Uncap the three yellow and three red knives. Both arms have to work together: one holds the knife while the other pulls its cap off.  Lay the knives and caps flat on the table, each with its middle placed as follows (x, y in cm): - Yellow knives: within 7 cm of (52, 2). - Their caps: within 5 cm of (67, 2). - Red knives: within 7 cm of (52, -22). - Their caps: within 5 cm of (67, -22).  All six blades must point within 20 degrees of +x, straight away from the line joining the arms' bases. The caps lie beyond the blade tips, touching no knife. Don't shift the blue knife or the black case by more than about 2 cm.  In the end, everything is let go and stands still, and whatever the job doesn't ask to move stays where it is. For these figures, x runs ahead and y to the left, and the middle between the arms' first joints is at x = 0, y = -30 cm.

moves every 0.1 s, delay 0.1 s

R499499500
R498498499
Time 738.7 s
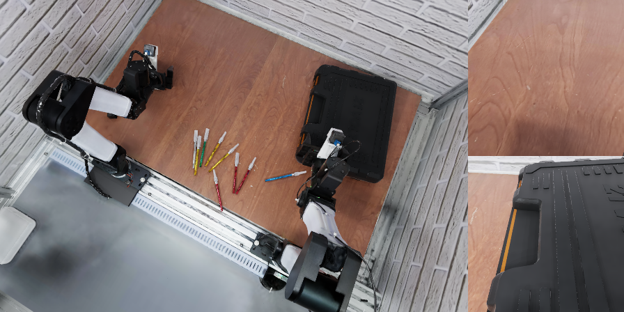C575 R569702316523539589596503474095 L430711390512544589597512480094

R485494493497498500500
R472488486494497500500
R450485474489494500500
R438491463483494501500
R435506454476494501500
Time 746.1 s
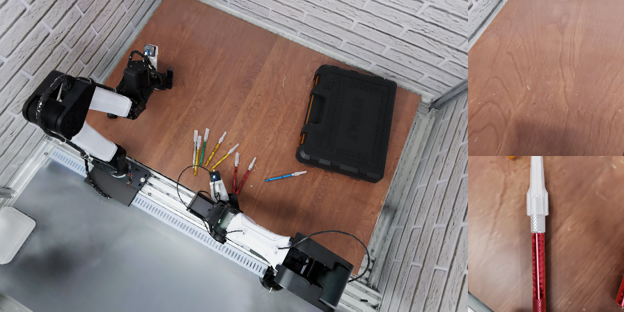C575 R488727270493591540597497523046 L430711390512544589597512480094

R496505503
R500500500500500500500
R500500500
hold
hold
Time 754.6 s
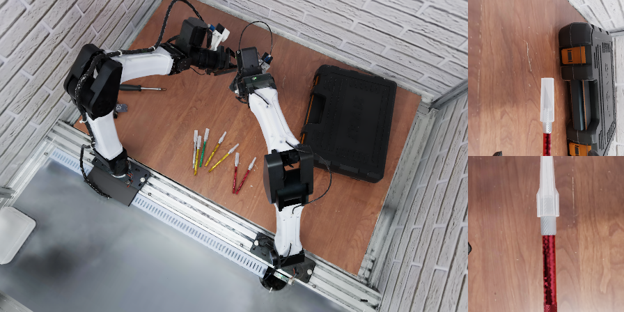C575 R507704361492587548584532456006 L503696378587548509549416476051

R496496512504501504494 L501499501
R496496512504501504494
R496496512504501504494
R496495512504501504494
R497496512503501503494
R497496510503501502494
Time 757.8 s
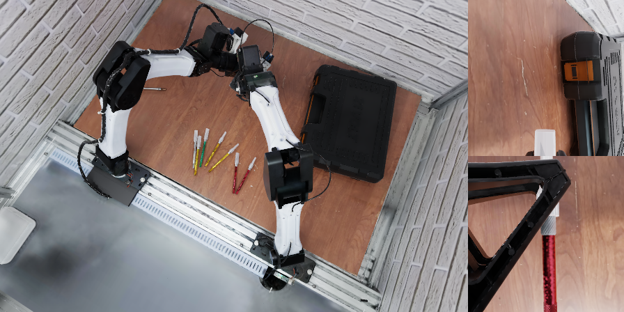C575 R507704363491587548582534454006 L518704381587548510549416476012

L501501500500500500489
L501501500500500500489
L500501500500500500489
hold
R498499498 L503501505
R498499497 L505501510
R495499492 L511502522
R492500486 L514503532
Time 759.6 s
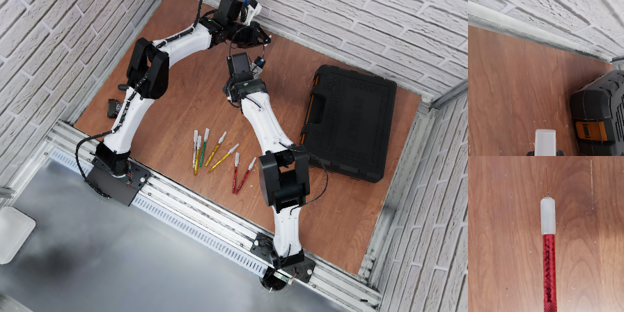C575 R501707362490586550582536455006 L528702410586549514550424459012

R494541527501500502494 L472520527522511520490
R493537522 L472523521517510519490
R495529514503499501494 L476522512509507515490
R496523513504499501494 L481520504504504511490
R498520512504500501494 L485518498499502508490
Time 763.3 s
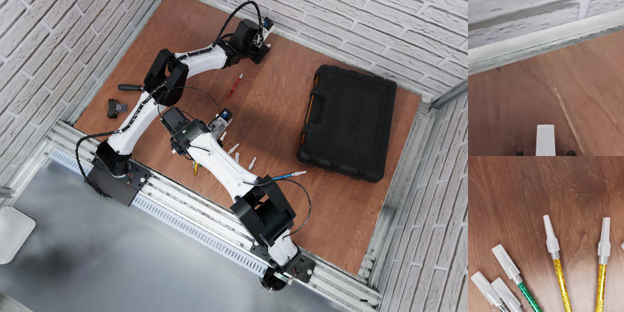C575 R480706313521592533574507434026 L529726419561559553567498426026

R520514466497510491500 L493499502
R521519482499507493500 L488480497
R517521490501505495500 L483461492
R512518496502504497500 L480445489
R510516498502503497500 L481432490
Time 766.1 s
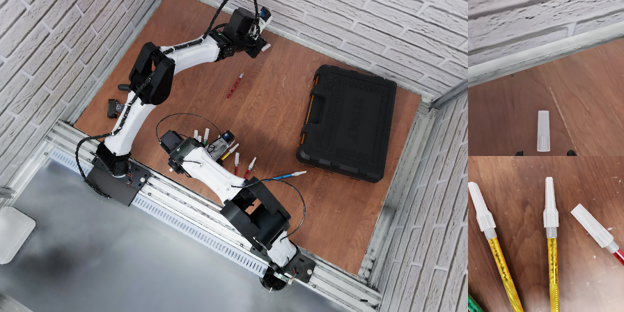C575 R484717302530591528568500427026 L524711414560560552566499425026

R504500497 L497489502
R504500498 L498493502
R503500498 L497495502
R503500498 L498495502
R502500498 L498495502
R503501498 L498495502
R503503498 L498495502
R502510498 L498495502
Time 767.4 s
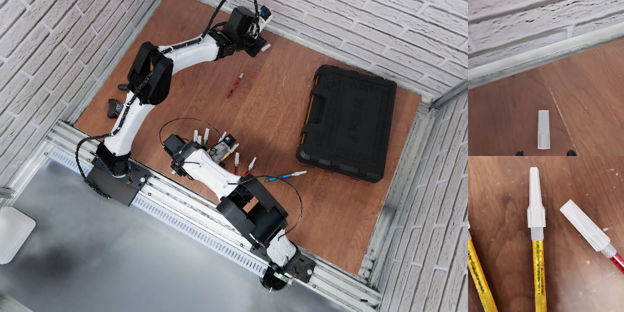C575 R486723300533591526568496427026 L524709414560560553566499425026

R497515503 L498500501
R497514503 L498502501
R497511503 L499502501
R497508502
R497505502
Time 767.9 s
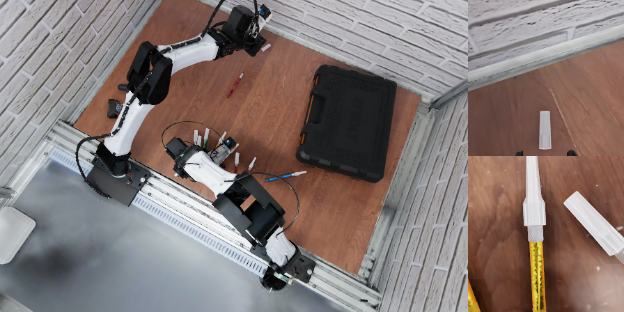C575 R485728301532591527568498427026 L524708414560560553566499425026

R498504501
R499504500
R499504500
R499504500
R499504500
R499504500
R499504500
R499504500
R499504499
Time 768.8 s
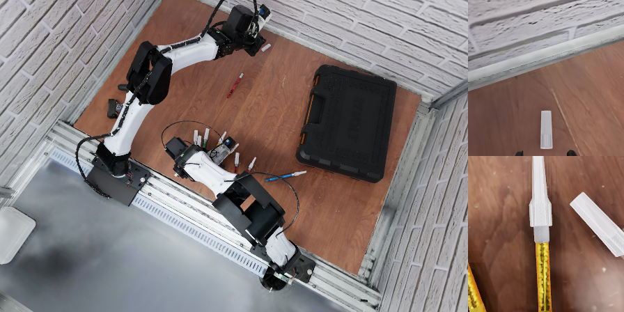C575 R485728301532591528568499427026 L524708414560560553566499425026

R499504499
R499504498
R500504499
R501502500499500500491
R502500501500500500491
R502500499499500500492
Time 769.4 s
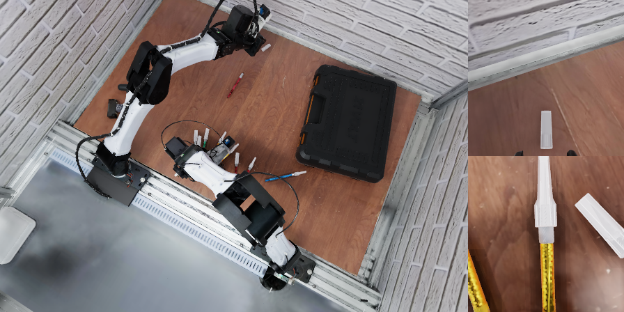C575 R485728302531591529569499428021 L524708414560560553566499425026

R503500497
R503500497
R503500496
R503500496
R503500496
R503500496
R503500496
R503500496
R503500496
R503500496
R503500496498500499494
R503500496498500499494
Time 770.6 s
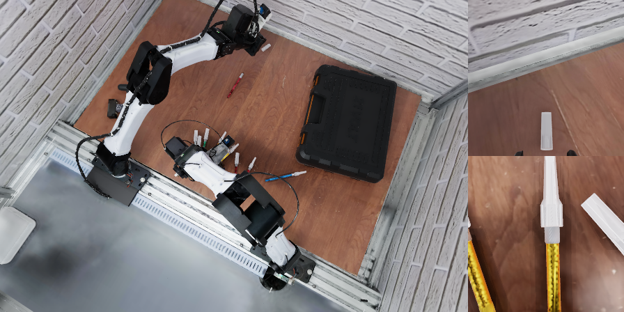C575 R484728302531591529569500428015 L524708415560560553566499425026

R502500497
R501500497
R501500497
R501500497
R501500497
R501500497
R501500497
R501500498
R501500498
R501500498
R501500498
R501500498
R501500498
R501500498
R501500498
R501500498
R501500498
R501500498
R501500498
R501500498
R501500498
R500500498
R501500498
R501500498
R501500498499501500490
R500500498499500500490
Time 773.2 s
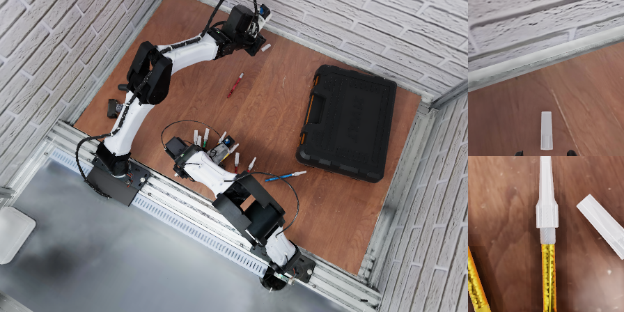C575 R485728302531591529569499428009 L524708415560560553566499425026

R500500499499501500494
R500500499499500500494
R500500499500500500494
R499497500 L499499499499500500500
R499494500 L498499498
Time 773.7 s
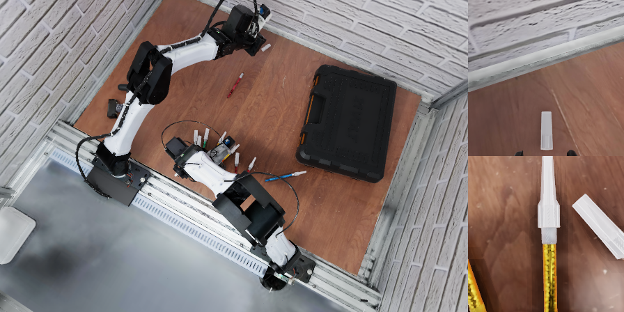C575 R485728301532591528569498428006 L524708415560560553566499425026

R499478500 L487496490493498496524
R498462501 L477492482488496492524
R495449514503499505494 L462485470481494487514
R491439528507497509494 L456464465478492480500
R491444550511493514494 L457447463478491474500
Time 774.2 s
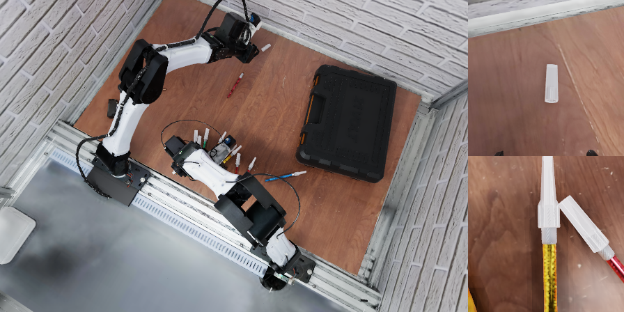C575 R487722300534591524570492429006 L514715408557568546571488430050

R493454566514489517494 L459444461477491471500
R492464580515485520494 L460451458475491472500
R486466589518482523494 L459461454473492473500
R479462596521480525494 L458466452471492474500
R475462599523478525494 L458467451471493474500
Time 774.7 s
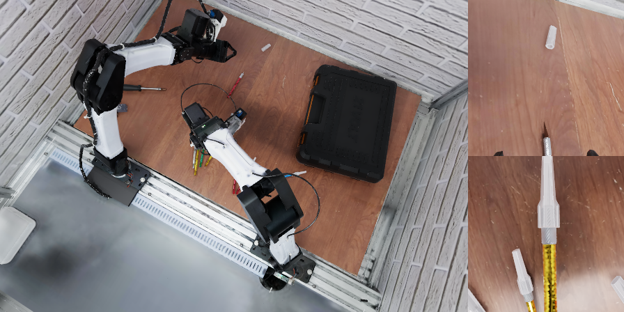C575 R491713321516594531575509435006 L492702395568564536572450452050

R474465599522478525494 L465469456474494475500
R475468598522478524494 L473473459476495477500
R477467590521480522494 L495485471483498483500
R477464582521481521494 L511495480488500487500
R478464563519484517494 L525503490494502491500
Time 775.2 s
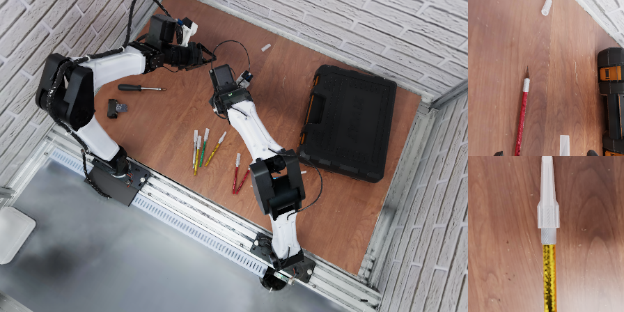C575 R490709352485589544580537452006 L479696384578557527562425478050

R479465549518487513494 L531512494496502494500
R482469533515491509494 L534518495497503496500
R485471526514494507494 L533514500499502497500
R487472523513496506494 L527503505502500496500
R489472522513498505494 L523497506503500496500
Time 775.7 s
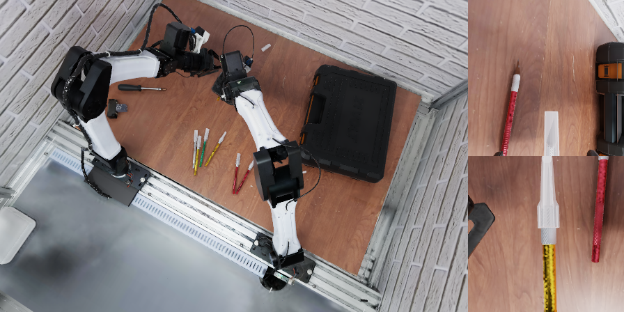C575 R488708362472584546580547463006 L488704382580556522560422482050

R489473522513499505494 L516495503503500496500
R489473522513499505494 L512495501502500497500
R491473523513499505494 L508494499
R491473522512499504494 L507493498
R491473522512499504494 L506493498
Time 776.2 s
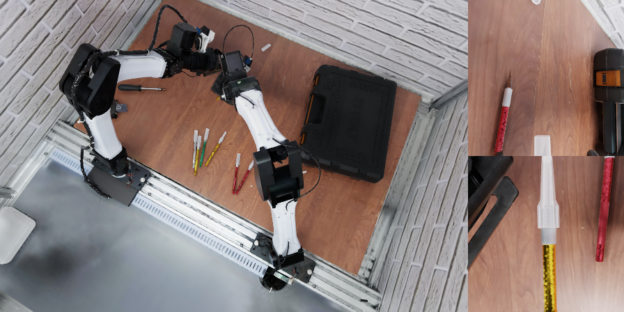C575 R488707362471584546580548463006 L492705384581554523559421482050

R490473522512499504494 L506494497
R491474521512499504494 L506494497
R491475520512499504494 L506495497
R492476520512499504494 L506495497
R492476520512499504494 L506495496
R491476520512499504494 L505495496
R491475520512499504494 L505495496
R491476520512499504494 L505495496
R492476520512499504494 L505495496
R492476520512499504494 L505495496
R492475520512499504494 L504495496
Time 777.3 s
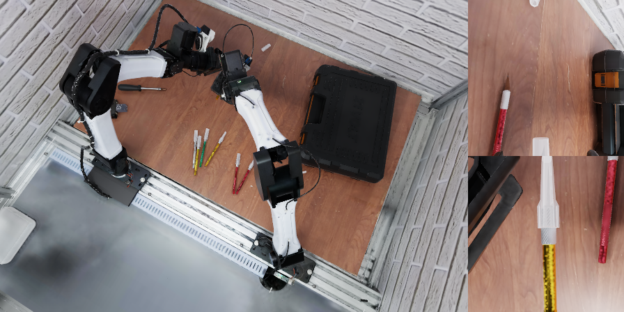C575 R488707363470583547580549464006 L493704384581554524558421482050

R491476520511499504494 L503496497
R491476520511499504494 L501497498
R491476520512499504494 L501497498
R491475520512499504494 L500497498
R491475520512500504494 L500497498
R492475520512500504494 L500497498
R492475520512500504494 L500498498
R492475520512500504494 L500497498
R492475520512500504494 L500497498
R492475520512500504494 L500498498
R492475520512500504494 L500498498
R497488511505500502494 L501499498
R503501500499500500494 L502500497
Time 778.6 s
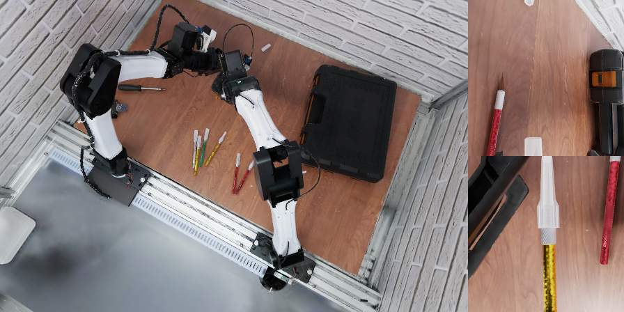C575 R487707363470583547580549464006 L494704384581553524557420481050

R503502498 L503505494
R501502499 L505509492
R499500502 L504513491
R498499503 L503517491
R498498504 L500516494
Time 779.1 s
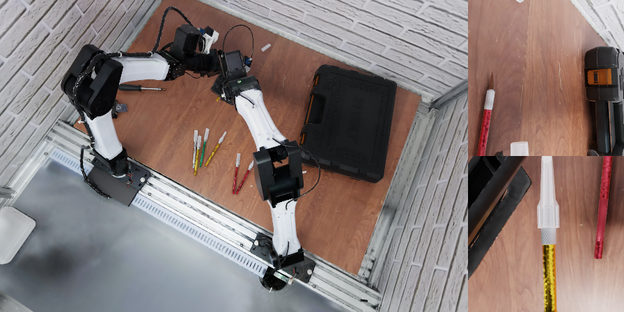C575 R488707362471584545580547463006 L496704382583551524556420479050

R498498504 L499513496
R499498504 L498510498
R498498504 L497509497
R498498504 L497510497
R498498504 L497510496
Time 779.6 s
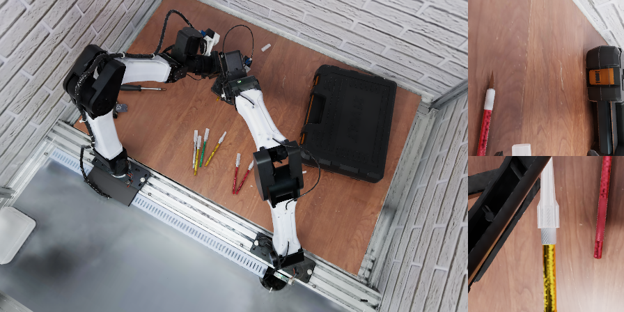C575 R488707361471584545580547463006 L497705382583551524556420479050

R499498505 L497510496
R499498505 L497511496
R498498504 L497511496
R498498504 L497511496
R498498504 L497511496498500502500
R499498504 L497510496
R498498504 L497509496
R498498504 L497507496
R498498504 L497507497
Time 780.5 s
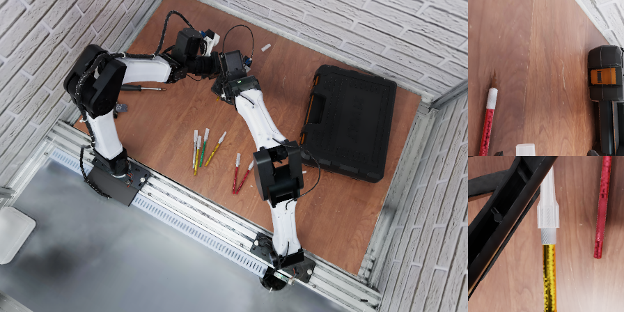C575 R488707361471584545580547463006 L497706382582551524556420480050

R499498504 L498507497
R499498504 L498506497
R499498504 L498506497
R499498504 L498506497
R498499503 L498506497
